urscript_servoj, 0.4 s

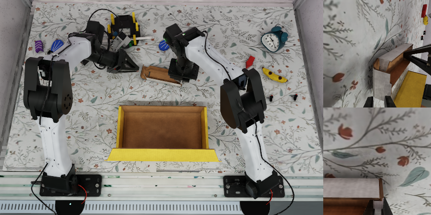R joints 30 137 116 -72 -3 43, 383 -71 18, -6 0 -100, -21 -98 1, 8. L joints -8 134 94 -45 56 -2, 424 107 38, -5 -83 -56, -13 -55 83, 12. Camera -6 11 867, 31 -1 -95, 1 -100 1
servoj([0.5288, 2.3975, 2.0180, -1.2544, -0.0484, 0.7418]) # right
rq_move(232) # right
servoj([-0.1335, 2.3378, 1.6489, -0.7901, 0.9749, -0.0374]) # left
rq_move(221) # left

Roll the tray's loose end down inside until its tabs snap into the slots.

servoj([0.5288, 2.4048, 2.0281, -1.2649, -0.0486, 0.7418]) # right
rq_move(252) # right
servoj([-0.1519, 2.3086, 1.5985, -0.6634, 0.9412, -0.1166]) # left
rq_move(250) # left
